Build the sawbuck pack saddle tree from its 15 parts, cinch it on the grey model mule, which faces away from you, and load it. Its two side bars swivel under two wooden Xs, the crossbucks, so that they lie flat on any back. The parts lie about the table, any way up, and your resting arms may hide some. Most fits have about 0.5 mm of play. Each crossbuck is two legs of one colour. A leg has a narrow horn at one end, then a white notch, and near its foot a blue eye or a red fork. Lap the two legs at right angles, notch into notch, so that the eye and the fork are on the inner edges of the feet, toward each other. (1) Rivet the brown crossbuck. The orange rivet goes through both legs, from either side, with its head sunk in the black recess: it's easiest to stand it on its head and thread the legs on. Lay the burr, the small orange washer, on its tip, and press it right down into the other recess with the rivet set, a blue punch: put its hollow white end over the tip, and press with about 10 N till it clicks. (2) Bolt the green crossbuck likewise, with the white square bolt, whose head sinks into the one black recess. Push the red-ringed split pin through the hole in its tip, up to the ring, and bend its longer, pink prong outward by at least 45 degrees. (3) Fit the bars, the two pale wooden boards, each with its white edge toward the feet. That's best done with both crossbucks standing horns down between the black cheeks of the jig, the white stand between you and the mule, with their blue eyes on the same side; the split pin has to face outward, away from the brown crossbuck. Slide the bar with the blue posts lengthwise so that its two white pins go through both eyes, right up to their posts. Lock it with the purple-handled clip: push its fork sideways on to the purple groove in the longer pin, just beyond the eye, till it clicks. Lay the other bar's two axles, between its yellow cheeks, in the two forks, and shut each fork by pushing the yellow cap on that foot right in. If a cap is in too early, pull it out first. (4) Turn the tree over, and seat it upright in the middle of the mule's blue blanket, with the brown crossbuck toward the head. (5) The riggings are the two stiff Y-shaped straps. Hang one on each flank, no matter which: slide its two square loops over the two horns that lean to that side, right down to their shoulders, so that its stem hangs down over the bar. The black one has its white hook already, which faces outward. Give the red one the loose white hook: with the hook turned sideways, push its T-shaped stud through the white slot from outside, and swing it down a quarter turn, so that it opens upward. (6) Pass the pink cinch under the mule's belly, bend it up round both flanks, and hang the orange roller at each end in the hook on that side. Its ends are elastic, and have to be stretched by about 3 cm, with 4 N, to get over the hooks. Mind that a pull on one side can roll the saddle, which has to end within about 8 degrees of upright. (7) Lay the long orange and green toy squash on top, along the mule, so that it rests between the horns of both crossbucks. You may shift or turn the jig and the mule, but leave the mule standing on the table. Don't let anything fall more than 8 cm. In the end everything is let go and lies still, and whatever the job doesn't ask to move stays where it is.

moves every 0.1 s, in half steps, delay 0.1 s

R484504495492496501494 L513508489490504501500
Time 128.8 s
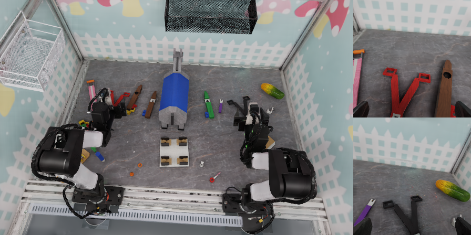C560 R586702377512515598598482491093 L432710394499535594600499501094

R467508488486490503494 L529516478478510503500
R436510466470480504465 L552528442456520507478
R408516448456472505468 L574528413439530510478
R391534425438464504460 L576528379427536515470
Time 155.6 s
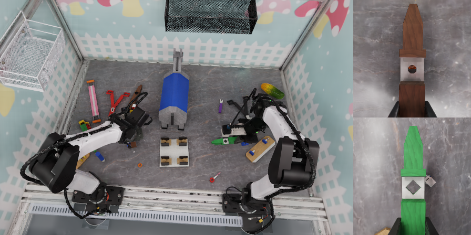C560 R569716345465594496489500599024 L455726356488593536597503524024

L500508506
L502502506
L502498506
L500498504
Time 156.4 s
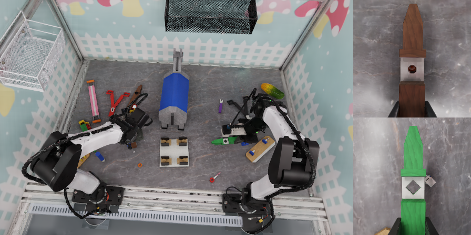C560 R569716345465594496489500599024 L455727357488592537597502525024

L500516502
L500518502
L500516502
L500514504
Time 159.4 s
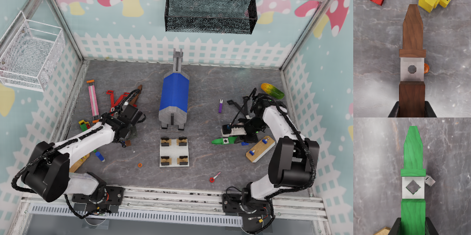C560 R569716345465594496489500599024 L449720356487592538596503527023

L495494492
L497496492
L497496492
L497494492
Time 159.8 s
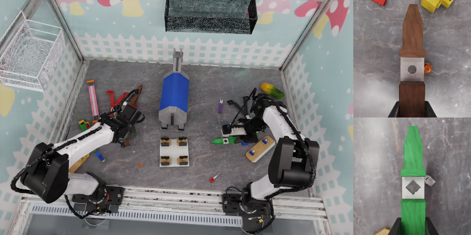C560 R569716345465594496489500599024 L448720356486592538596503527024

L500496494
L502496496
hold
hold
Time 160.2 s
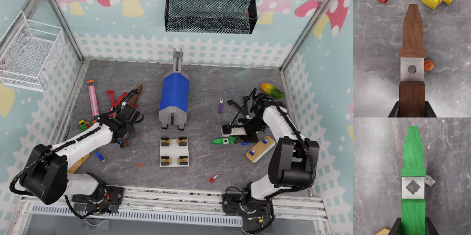C560 R569716345465594496489500599024 L448720354487592536597503526024

L502496502
L502496504
L502496504
L502496504
L502496504
L502496504
L502496504
L502496504
L502496504
L502496504
L500498504
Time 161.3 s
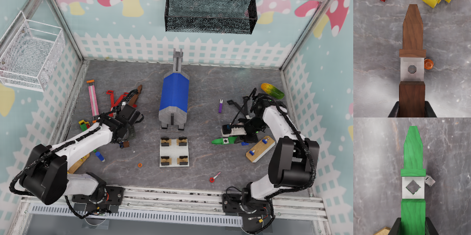C560 R569716345465594496489500599024 L448720354488593536597503525024

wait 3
L512506503502502500490
L526512506
L531522508504502500490
L531528508
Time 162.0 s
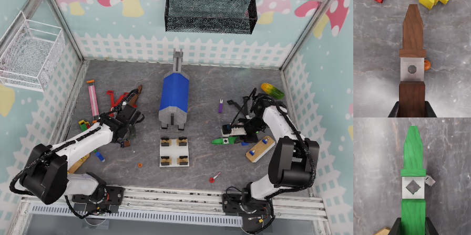C560 R569716345465594496489500599024 L450720355489592537597502524024

L521528509
L514528505
L510528503
L504530500
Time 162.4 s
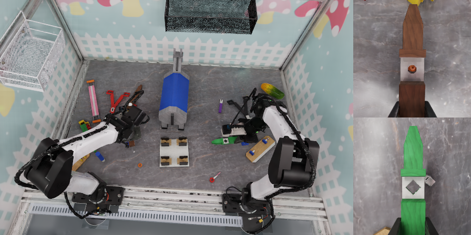C560 R569716345465594496489500599024 L454722356490592538597500524024

L498532496
L494534494500498506490
L491534491500500506490
L493528490498500506490
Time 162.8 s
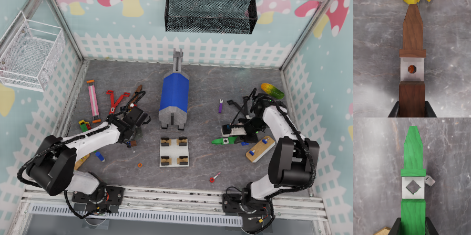C560 R569716345465594496489500599024 L455724357491592539597499524024

L493522490498500506490
L493520492498500506490
L493520490499500508490
L491520491497500508490
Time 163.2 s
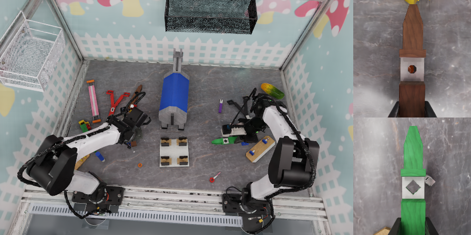C560 R569716345465594496489500599024 L455725357491591540597499524024

L491518491496500506490
L494512494
L496504496
hold
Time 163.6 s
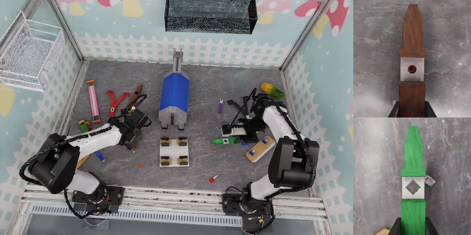C560 R569716345465594496489500599024 L454727356488591539597502524024

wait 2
L500506500
L500512500
L500518498
L500520500
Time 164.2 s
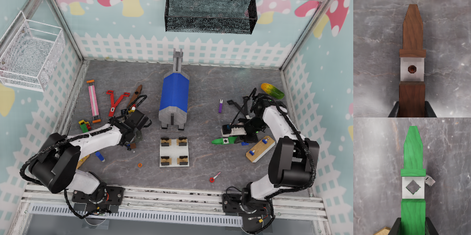C560 R569716345465594496489500599024 L454728356488591539597503524024

L502516502
L504514504
L504514502
L502514502
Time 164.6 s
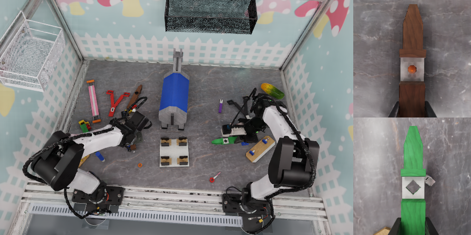C560 R569716345465594496489500599024 L454731356488592538597503524024

L502516502
L502516502500498498490
L500500500500500500490
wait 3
L500494500
L500488500
L500474500
L500458500
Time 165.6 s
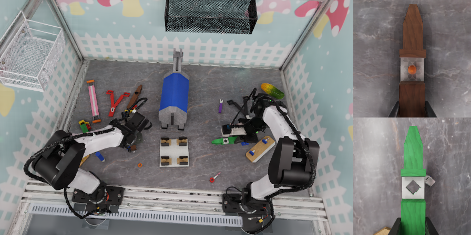C560 R569716345465594496489500599024 L454732355488592538597503524024

L500442500
L502428504
L494434500
L484444495
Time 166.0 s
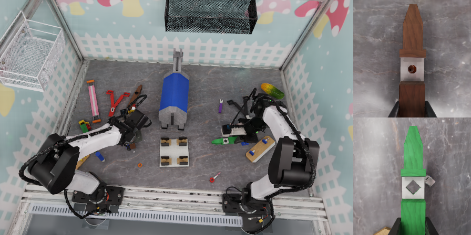C560 R569716345465594496489500599024 L454726356488592538597503524024

L475462492
L476472494
L476478498
L480482497
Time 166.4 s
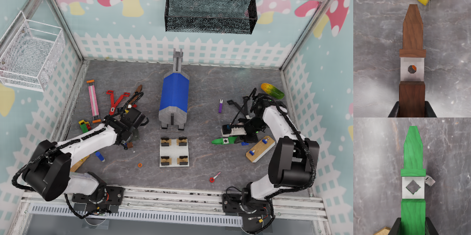C560 R569716345465594496489500599024 L451722354487591538597503525024

L484486495
L483490493
L481494489
L485496489
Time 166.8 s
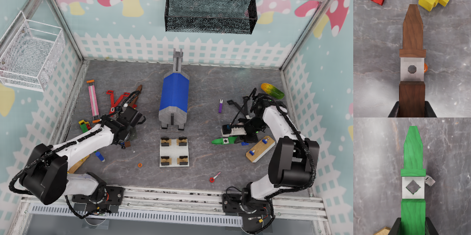C560 R569716345465594496489500599024 L449720355487591539597503526024

L491496491
L497496492
L500496494
L500496494
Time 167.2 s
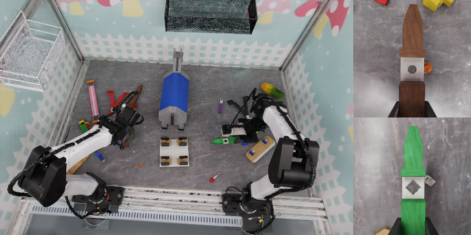C560 R569716345465594496489500599024 L447720354486591539597504525024

L500496494
L500496494
L500496496
hold
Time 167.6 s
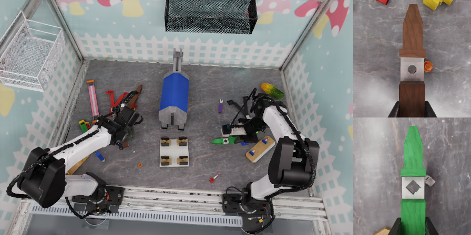C560 R569716345465594496489500599024 L447720354487591539597503524024

hold
hold
hold
hold
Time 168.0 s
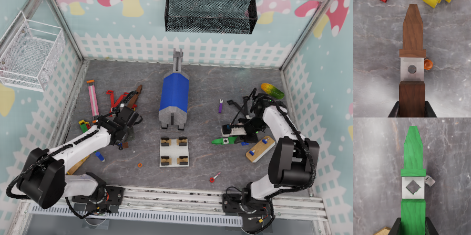C560 R569716345465594496489500599024 L447720353488592538597503524024

L514504505
L527510508
L533520510502498500490
L533522514
L527516520508496497490
L521512519510494497490
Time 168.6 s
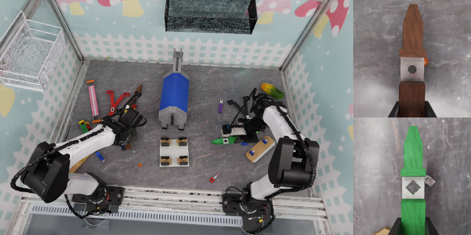C560 R569716345465594496489500599024 L450723353488593536597504523024

L517512517508496499490
L513516511506496502490
L507522510506496502490
L503524508506496502490
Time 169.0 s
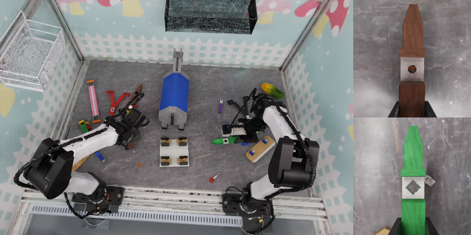C560 R569716345465594496489500599024 L453724354490592537597502523024

L500518506504496504490
L501512508504496504490
L501506508504498504490
L501504508504498504490
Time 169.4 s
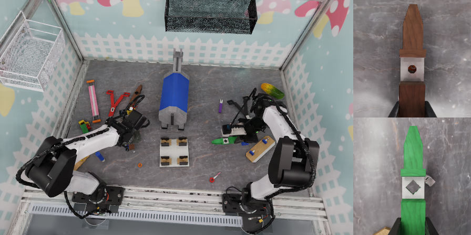C560 R569716345465594496489500599024 L453727354489592537597501524024

L500504506504498504490
L500504506
L500504504
L500502502
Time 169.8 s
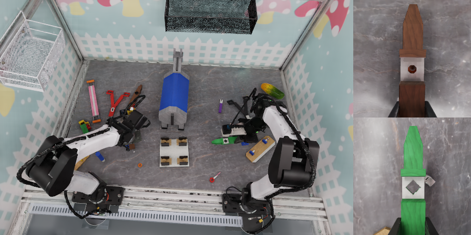C560 R569716345465594496489500599024 L453727355489592538597502524024

L498502502
hold
hold
hold
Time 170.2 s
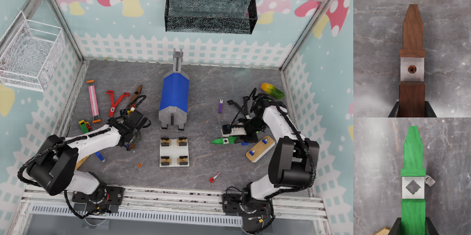C560 R569716345465594496489500599024 L453727355488591540597502525024

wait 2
L500506498
L500512498
L500512498
L502512500
L502512502
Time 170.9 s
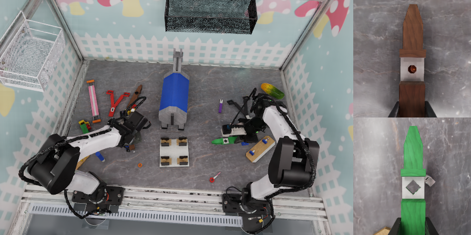C560 R569716345465594496489500599024 L453729355487591539597503525024

L502514502
L502516500
L502516502
L504514502
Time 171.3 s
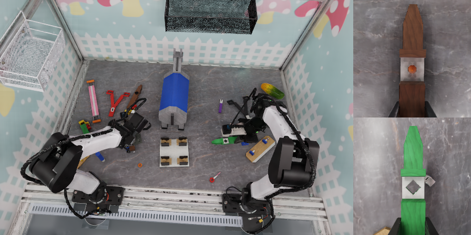C560 R569716345465594496489500599024 L452731355487591539597503525024

L504514502
L500500500
L500500500500500500490
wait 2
L500494500
L500488500
L500474500
L500458500
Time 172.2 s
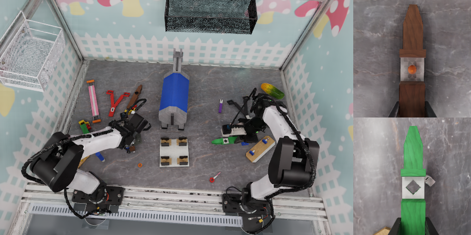C560 R569716345465594496489500599024 L452732354487591539597504525024

L500442500
L504428506
L494434502
L484444495
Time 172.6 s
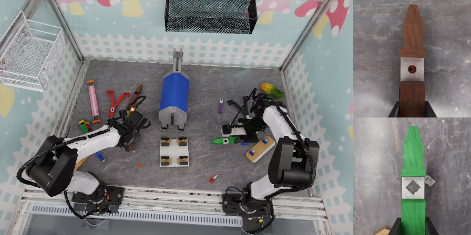C560 R569716345465594496489500599024 L452726355487591539597503525024

L475462492
L476472494
L478478495
L482482495
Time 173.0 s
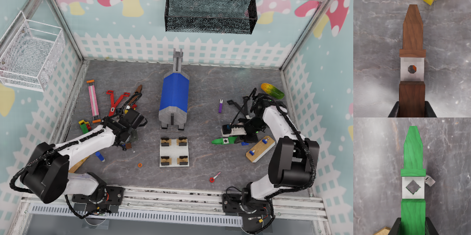C560 R569716345465594496489500599024 L449722354486591539596504526024

L486486495
L485490493
L483494489
L487496489
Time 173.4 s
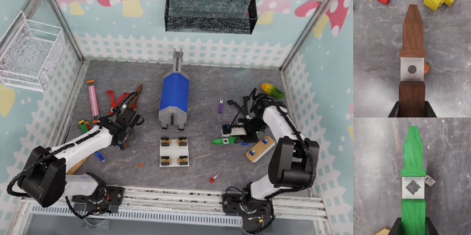C560 R569716345465594496489500599024 L447720354486591540596504526024

L495496490
L499496492
L502496494
L502496494
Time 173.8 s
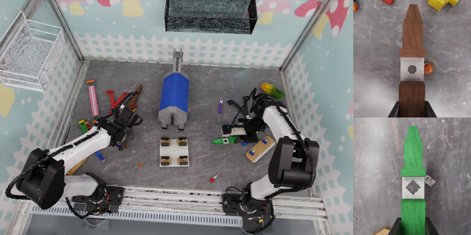C560 R569716345465594496489500599024 L446720353485591540596504526024

L502496494
L502496494
L502496496
hold
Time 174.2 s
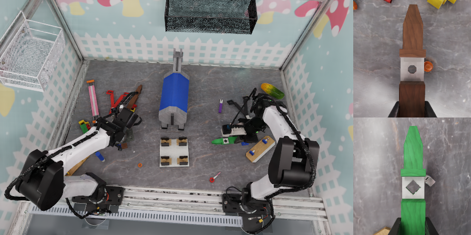C560 R569716345465594496489500599024 L446720353487591539597504525024

hold
hold
hold
hold
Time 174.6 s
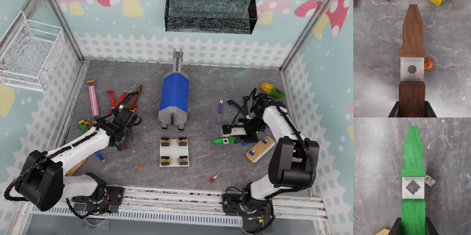C560 R569716345465594496489500599024 L446720352487592538597503524024

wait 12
L513504507
L525508510
L531518512
L531522512504500498490
L525520510506498498490
L519518511506498498490
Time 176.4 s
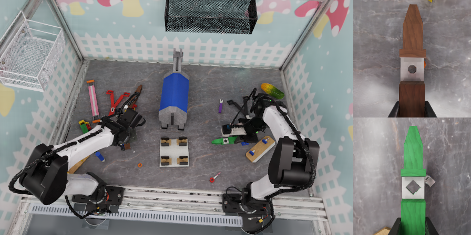C560 R569716345465594496489500599024 L450722353488592538597503524024

L512520505
L506526502
L502528498
L498532494
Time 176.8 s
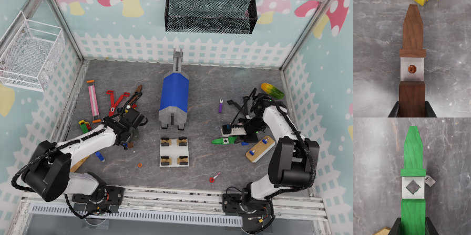C560 R569716345465594496489500599024 L452723355490591540597500524024

L495530492
L496524494
L498518494
L496516494
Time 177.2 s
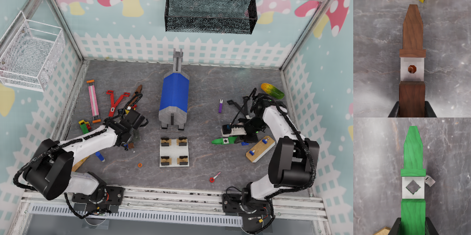C560 R569716345465594496489500599024 L452725355490591540597500525024

L495516492
L495516492
L495514492
L496508494
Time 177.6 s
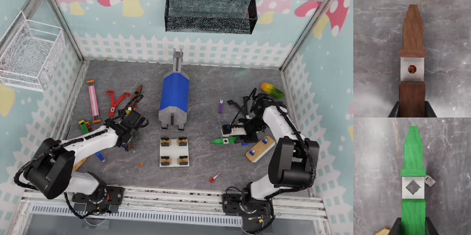C560 R569716345465594496489500599024 L452726355489591540597501524024

L498502498
hold
hold
hold
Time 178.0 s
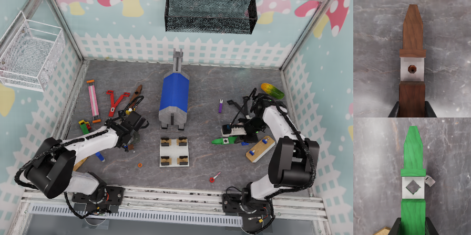C560 R569716345465594496489500599024 L452727354488591540597502525024

L500506500
L500512498
L500518498
L500520498
L502516500
L502514502
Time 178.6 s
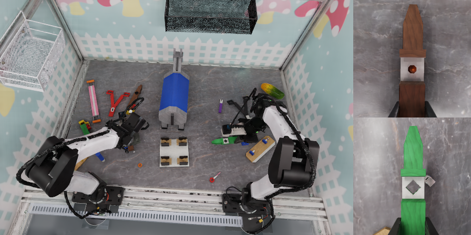C560 R569716345465594496489500599024 L451730354488591539597502525024

L502516502
L502516502
L502516500
L502516502
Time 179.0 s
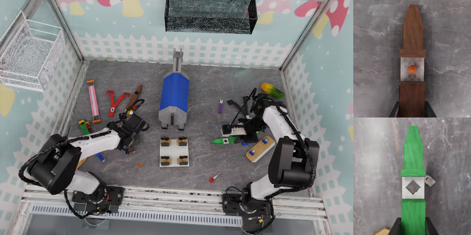C560 R569716345465594496489500599024 L451732354488591539597503525024

L500500500
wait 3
L500500500500500500517
L500500500500500500517
L500500500500500500515
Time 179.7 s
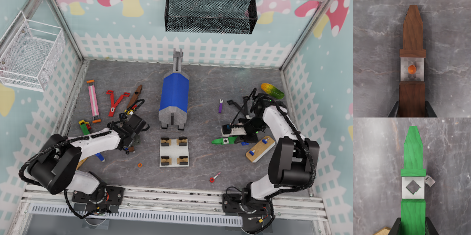C560 R569716345465594496489500599024 L451732354488591539597503525031

hold
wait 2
R501506508500496500490
R501512518500490502490
R501520522500488502490
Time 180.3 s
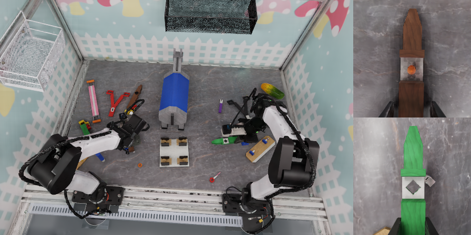C560 R569716345465594496488500599024 L452732354488591540597502525039

R501526522500488502490
R499526518502490502490
R499522516502492502490
R499520514502494502490
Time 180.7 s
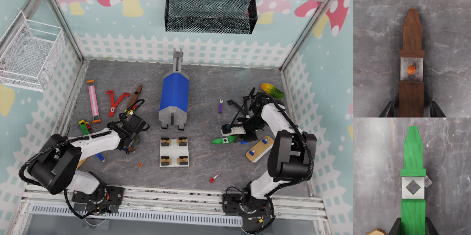C560 R569719347465594494483500599024 L452732354488591540597502525039

R499522510
R499524508
R498524504
R498522500
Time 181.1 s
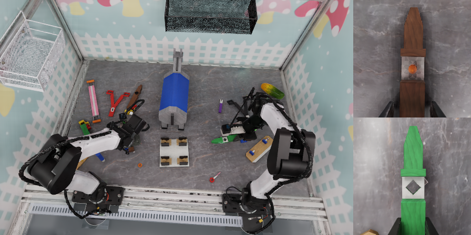C560 R570721349465594495482498598024 L451732354487591539597503525039

R498518494
R498516494
R497514492
R497514492
